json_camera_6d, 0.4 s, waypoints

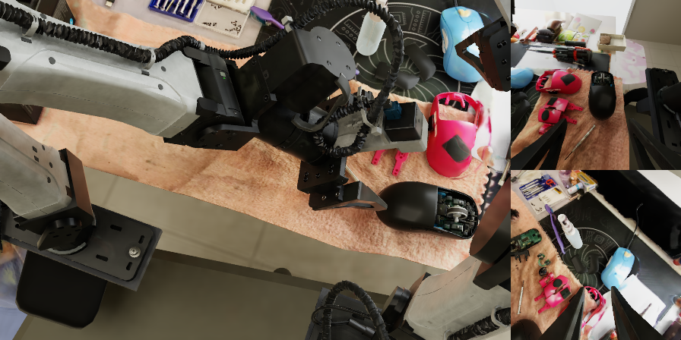R 264 -153 705, -34 -22 91, 84 -50 20, 35. L 140 0 670, 79 36 51, -17 91 -38, 79. Camera 720, 0 -36 -93
{"right": {"position": [0.264, -0.153, 0.705], "rotation": [-0.409, -0.838, -0.361, 0.845, -0.497, 0.197], "gripper": 0.035}, "left": {"position": [0.140, 0.000, 0.670], "rotation": [0.596, -0.212, -0.774, -0.168, 0.910, -0.379], "gripper": 0.079}}

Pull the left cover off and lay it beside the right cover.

{"right": {"position": [0.264, -0.153, 0.705], "rotation": [-0.408, -0.839, -0.360, 0.846, -0.496, 0.196], "gripper": 0.035}, "left": {"position": [0.147, -0.006, 0.649], "rotation": [0.553, -0.201, -0.809, -0.196, 0.912, -0.361], "gripper": 0.080}}
